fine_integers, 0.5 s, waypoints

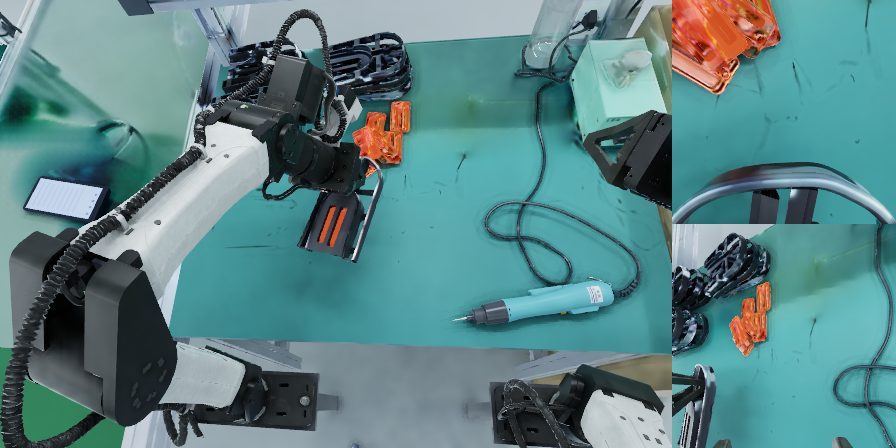R 252 -212 291, 68 35 -64, -7 -84 -53, 44. L 320 73 119, 23 -41 -88, -32 -89 32, 23. Camera 0 0 702, 38 15 -91, 5 -99 -14
25196,-21245,29110,-24439,3658,-9364,4435,31951,7325,11898,27014,-3810,4148,2324

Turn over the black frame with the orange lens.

24506,-16928,29731,-20166,3873,-8666,4325,32651,4313,17821,22298,-1838,3517,0
